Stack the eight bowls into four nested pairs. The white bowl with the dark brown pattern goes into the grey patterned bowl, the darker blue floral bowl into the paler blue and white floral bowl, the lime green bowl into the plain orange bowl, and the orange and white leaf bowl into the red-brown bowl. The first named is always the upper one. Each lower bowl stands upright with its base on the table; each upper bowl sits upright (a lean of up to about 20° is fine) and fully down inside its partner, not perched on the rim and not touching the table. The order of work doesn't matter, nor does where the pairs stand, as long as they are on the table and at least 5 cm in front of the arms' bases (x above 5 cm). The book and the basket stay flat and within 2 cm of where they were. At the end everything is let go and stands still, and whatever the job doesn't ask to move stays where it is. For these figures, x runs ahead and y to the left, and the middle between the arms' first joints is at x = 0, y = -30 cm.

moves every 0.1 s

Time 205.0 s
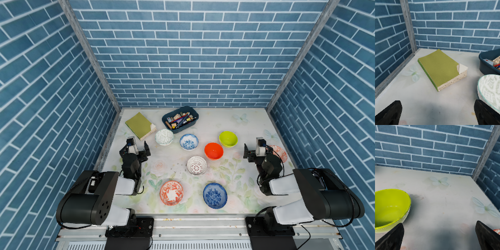C551 R591671355505519598599484498093 L429670356477518596597500523093

L507500497496501498460
L513501494492502496460
L527499489486504494464
L535499487482504492484
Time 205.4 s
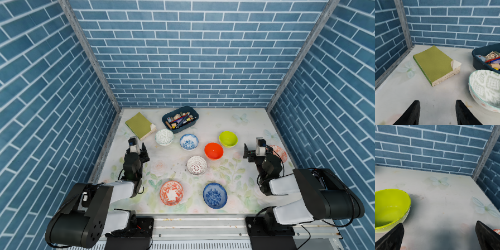C551 R591671355505519598599484498093 L435668354482524595598498518043

L526505489483502494492
L524515485480500495500
L525522480478500496500
L533514479479501495500
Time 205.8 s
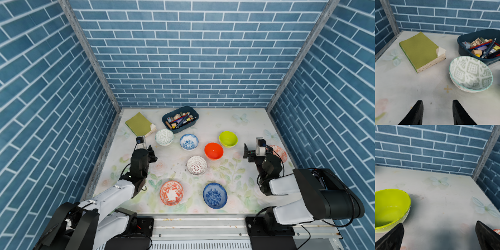C551 R591671355505519598599484498093 L446670350490541591599496513038

L534503480482501495500
L533502480482499495500
L531505478482499496500
L531505477481499496500
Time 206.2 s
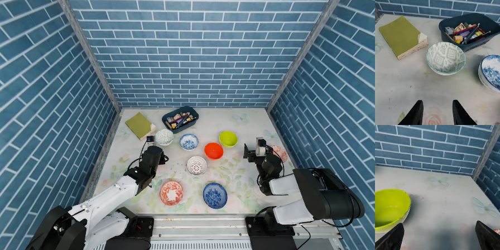C551 R591671355505519598599484498093 L460669345498555583599492508038

L531506477481499497500
L530506478481499497500
L531505477481500497500
L531505477481500497500
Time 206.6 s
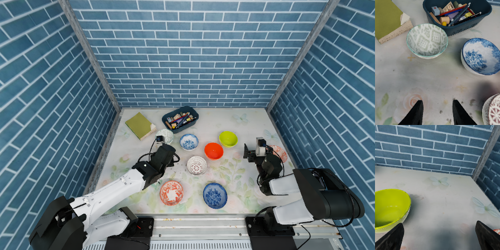C551 R591671355505519598599484498093 L472669339503569572599490506038

L533503477482501497500
L535505477482502497500
L534506477482503497500
L532506478482503497500
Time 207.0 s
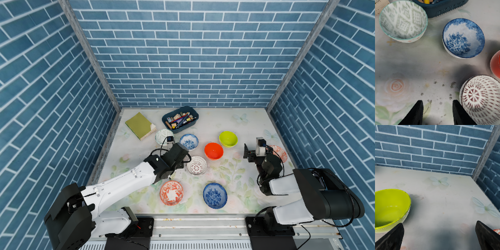C551 R591671355505519598599484498093 L484670334508579560599487503038

L523504483486501498500
L519505485486502498500
L516507488487502499500
L516508489487503499500
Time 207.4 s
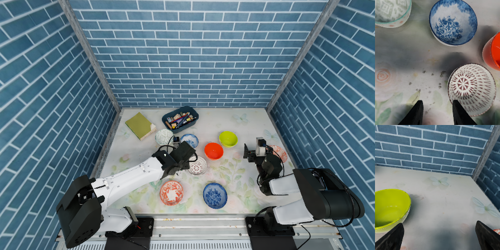C551 R591671355505519598599484498093 L491672330511586549599485503038

L515507490489503499500
L513505491490503499500
L509502493493502499500
L508503495493502499500
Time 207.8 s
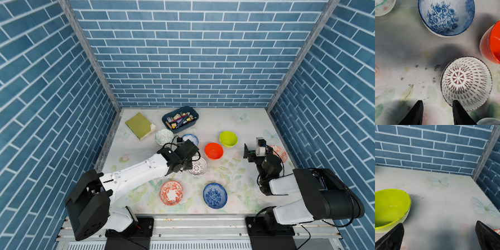C551 R591671355505519598599484498093 L495674329514590542599484501038

L506504496493502499500
L506506497492503499500
L505507498491503499500
L503504499493502499500
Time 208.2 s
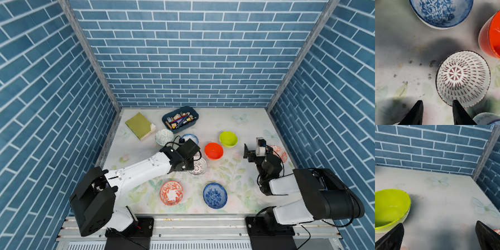C551 R591671355505519598599484498093 L497676328517592534598482500038

L501501500496501500500
hold
L499498499
L499498500
L499498500
L499498500
L499498500
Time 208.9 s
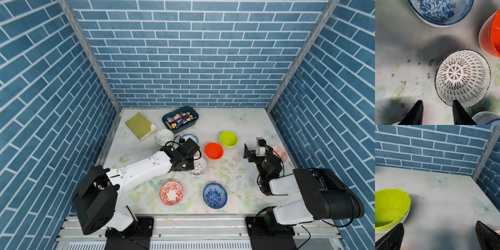C551 R591671355505519598599484498093 L497677328517593533598482500038

L499498500
L499498500
hold
hold
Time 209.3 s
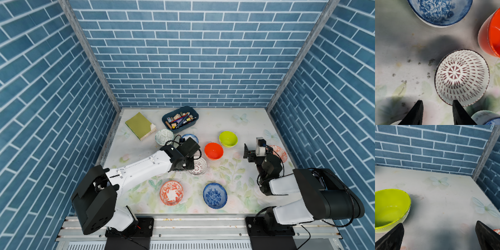C551 R591671355505519598599484498093 L497676327517593533598482500038

hold
hold
hold
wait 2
L501512505
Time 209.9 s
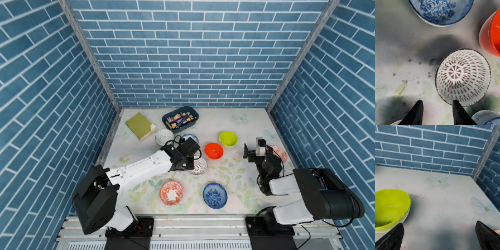C551 R591671355505519598599484498093 L497676327517593532598483500038

L502524509
L504533511
L504539511
L505533508
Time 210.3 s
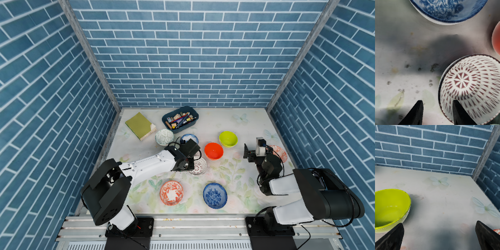C551 R591671355505519598599484498093 L497686330515594531599485500038

L506526508502501498500
L505515506502501497462
L503508504502501498462
L501505501502500498484
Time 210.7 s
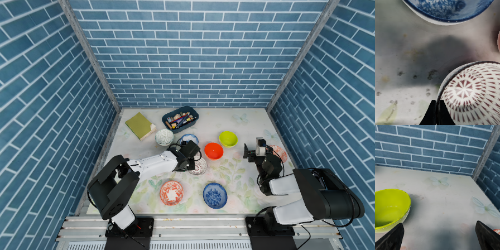C551 R591671355505519598599484498093 L499690332516594531599483499006

L500505500501500499495
L499505500501500499495
L499505499501500500495
L499494499
L499483499
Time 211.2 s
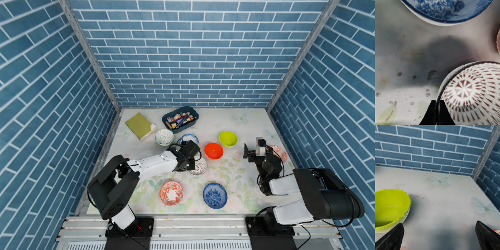C551 R591671355505519598599484498093 L499690332516594531599483499006

L497467499
L498453500
L492436509503500497495
L485426516504499496495
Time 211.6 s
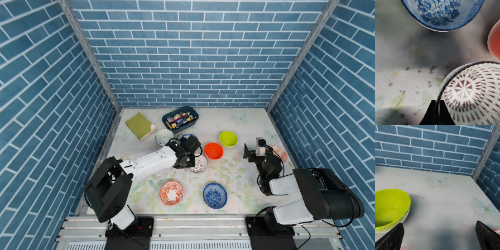C551 R591671355505519598599484498093 L497679333515594530599485500006

L475437521504499497495
L471452520
L469467517
L481478509500503499495
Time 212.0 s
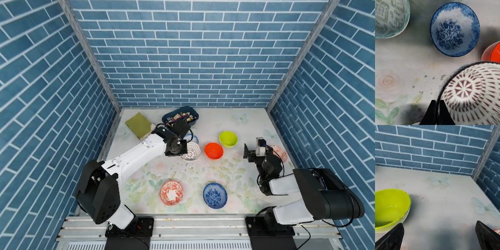C551 R591671355505519598599484498093 L487666342513594531599485503006

L483479514501504498495
L482481519502504497495
L478481526503504497495
L483487522503502497495
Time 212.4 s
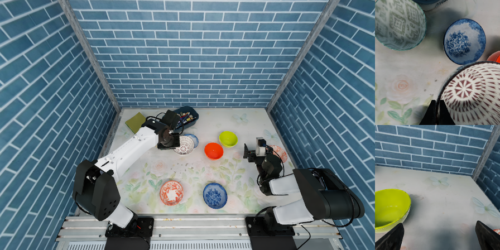C551 R591671355505519598599484498093 L479662348514594531599484503006

L484492522502503498495
L484494523501504498495
L480493530502504497495
L484493525503503497495
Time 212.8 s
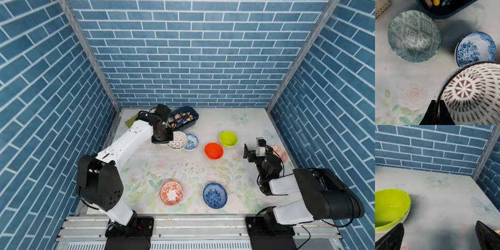C551 R591671355505519598599484498093 L471662355514594530599485503006

L484493524504503497495
L485493525503504497495
L481493531503504497495
L485493525503503497495
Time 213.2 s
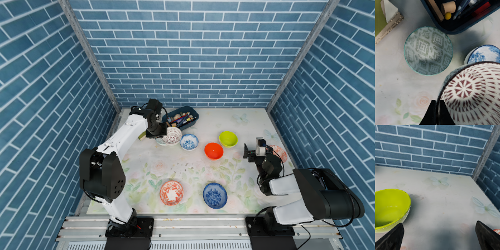C551 R591671355505519598599484498093 L463662363514594530599484503006

L484495524503503497495
L485496524503504497495
L483496528503504497495
L485496524503503497495
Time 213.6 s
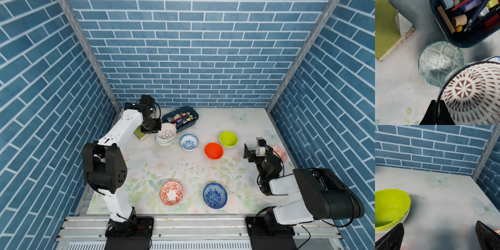C551 R591671355505519598599484498093 L455663371514594530599484502006

L489499519503502497495
L495501515503503497495
L498502514503503497495
L498501515504503497495
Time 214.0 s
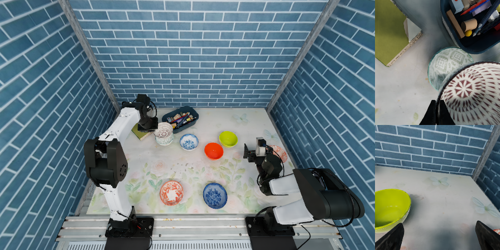C551 R591671355505519598599484498093 L450667374514595528599485502006

L498499515504502497495
L501495514505502497495
L503495513506501496495
L504497511506501496495
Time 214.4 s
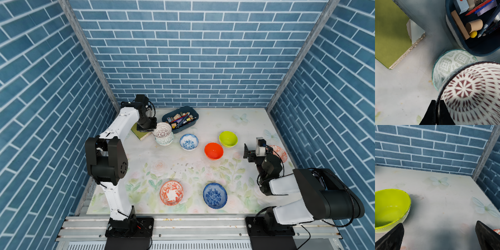C551 R591671355505519598599484498093 L449667376514595528599485501006

L504500511505501496495
L504504509505501497495
L504505507504501497495
L505504506503501497495
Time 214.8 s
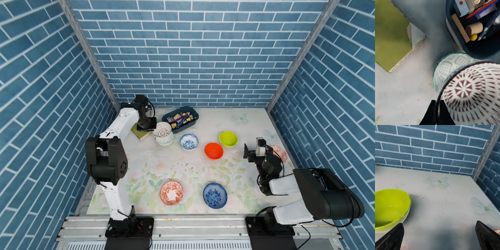C551 R591671355505519598599484498093 L449668377515594529599484501006

L505500506503501497495
L505499507503501497495
L505498506504501497495
L505498506504501497495
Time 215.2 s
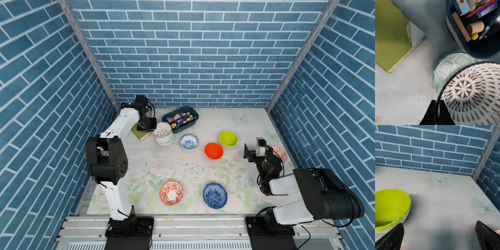C551 R591671355505519598599484498093 L449669377515595529599484501006

L505497506504501497495
L505497506504501497495
L505497505503500497495
L505497505503500497495
L505497505503500497495
L505497505503500497495
L505497505503500497495
L505497505503500497495
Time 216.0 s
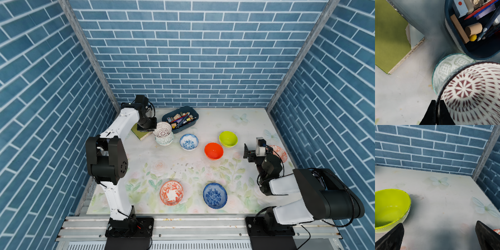C551 R591671355505519598599484498093 L449669377516594530599483500006

L504498504503500498495
L503499502
hold
L502499500
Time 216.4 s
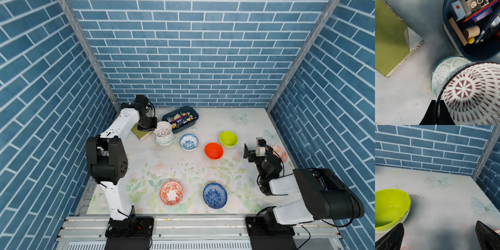C551 R591671355505519598599484498093 L450669378517594531598483499006

L502498500
L502498499
L502498499
L502498499
L502498499
L502498499
L501498499
L501497500
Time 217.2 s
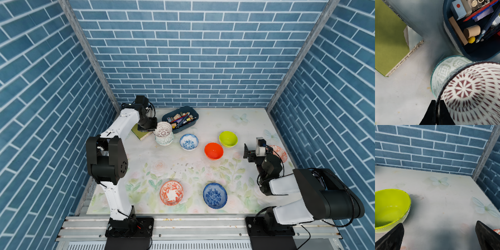C551 R591671355505519598599484498093 L450670378517594531598482500006

L501496500
L501495501
L501495500
L502498501500500500495
L503501502500500501495
L503502502
L502504503499500502495
L502507503499500503495
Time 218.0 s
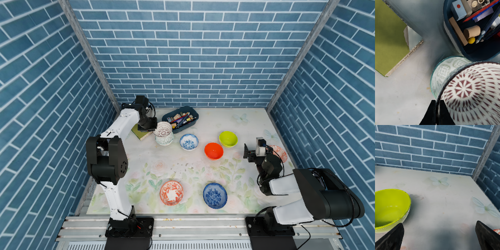C551 R591671355505519598599484498093 L450670378517594531598482501006

L501509503498500504495
L501511503498500505495
L500512503498500505495
L500510503499500505495
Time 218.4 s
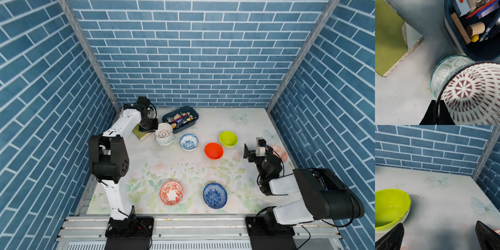C551 R591671355505519598599484498093 L450672378515594529599484501006

L499510503499500505495
L499511503499500505495
L499513502498500505495
L499515501498500504495
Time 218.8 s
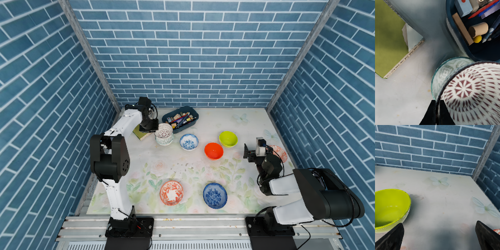C551 R591671355505519598599484498093 L450674379513595529599486501006

L500516500498500504495
L500515500499500503495
L500515500499500503495
L500515501499500503495
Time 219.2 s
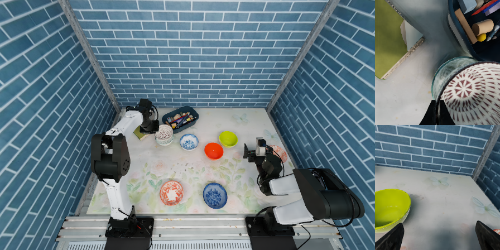C551 R591671355505519598599484498093 L450677379513595529599486501006

L500514501499500503495
L500515501499500503495
L500516500499500503495
L500516500498500503495
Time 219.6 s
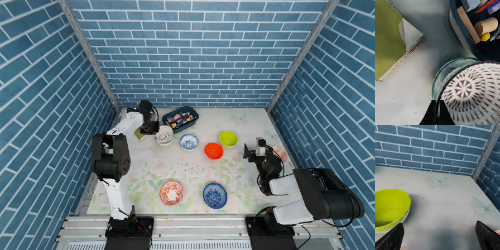C551 R591671355505519598599484498093 L450679379513595529599487501006

L500516500498500503495
L500516501
L500515500
L499516500
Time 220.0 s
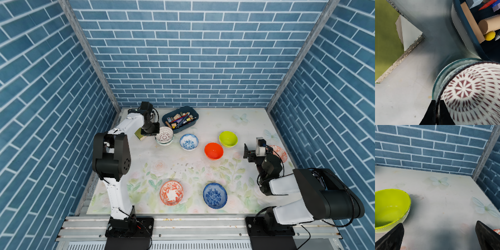C551 R591671355505519598599484498093 L450682379512595529599487501006

L500516500
L500515500
L500516499
L500516499
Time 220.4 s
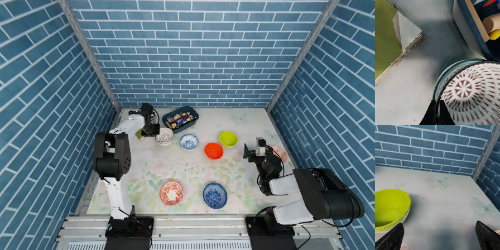C551 R591671355505519598599484498093 L450684379512595529599487501006

L500515499
L500517499
L500500500500500500495
hold
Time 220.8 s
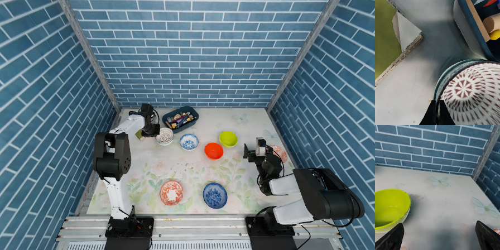C551 R591671355505519598599484498093 L450684379513595529599487501006

hold
hold
R496500494496500502460 L500501500500500500533
R492500488491500503460 L500501500500500500533
R484500476485499506464 L500501499500500501523
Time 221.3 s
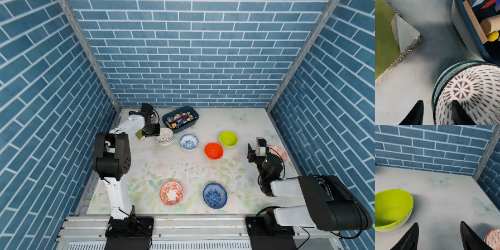C551 R589668354504520598599485499051 L451684380514594530599485501037

R479506467478500508484 L499502498
R486518472478501506492 L498502497
R488528469474502505500 L497497495
R488532465472503504500 L497493494
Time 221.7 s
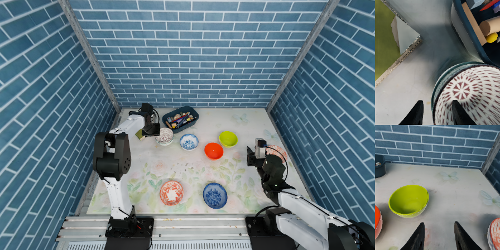C551 R582667345498533595600491505039 L451684380514594531599485501038

R482524459474502504500 L496489492
R482510458477502504500 L493480490498500503500
R484512457476503503500 L490470489498500504500
R487516456475504502500 L488462490499500505500
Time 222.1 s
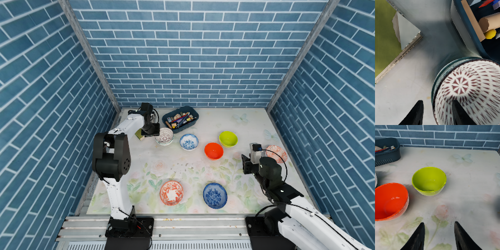C551 R572667334491548587599499511039 L451681378514595529599485501038

R488516454475504502500 L483458489500501506500
R490514454476504501500 L477459487499501508500
R490509455478504501500 L472461485498501509500
R490506456479504501500 L471465485498501510500
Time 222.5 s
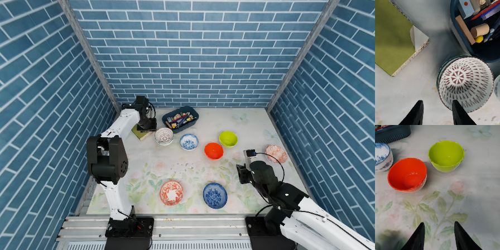C551 R563669321484565574599505516039 L447670378511594531599488500038

R490505456480505501500 L472469484497501510500
R492503458481505501500 L473471484497501510500
R491504458481504500500 L476476486497501510500
R492504460482504499500 L480480487498501509500
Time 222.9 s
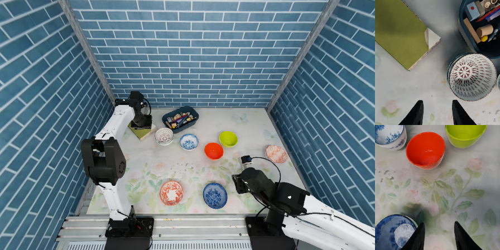C551 R555669308478577560597513519039 L441663377507595530600493500038

R493503464483504499500 L483483488498501509500
R498502474488505499500 L486485489498501507500
R499503479488504500500 L487486491499501506500
R498505481488502500500 L489489492499500506500
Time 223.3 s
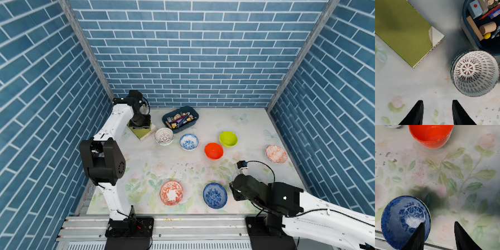C551 R551671300479585549598514517039 L440661376504595529600496499038

R495504482488500501500 L490491493499500505500
R494503484489499501500 L491490493499500505500
R495502485490499500500 L492490494499500505500
R497500489493499500500 L492490494500500505500
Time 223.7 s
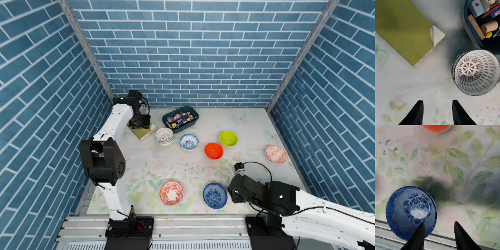C551 R549673297477589540597518516039 L439661375504596529600496499038

R498502491493499500500 L492491494500500504500
R500504494493498500500 L492492494499500504500
R499505495492498500500 L492492494499500504500
R499506496492497500500 L492492494500500504500
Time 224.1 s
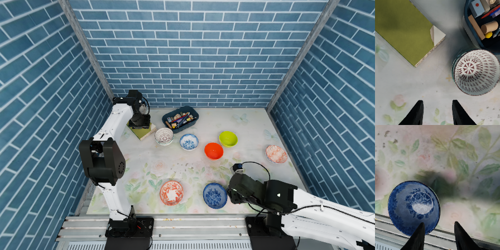C551 R548674295475591534597520516039 L439661375503596529600497499038

R499505496494497500500 L492492494500500504500
R500502497496497499500 L492492494500500504500
R501501497498498499500 L492492494500500504500
R503501498 L492492494500500504500
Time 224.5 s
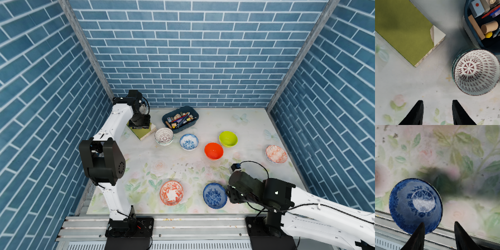C551 R547675295474592530596522517039 L439661375503596529600497499038

R503500499 L492492494500500504500
R504500499 L493493495499500504500
R504500499 L495496496499500503500
R504500499 L497499498
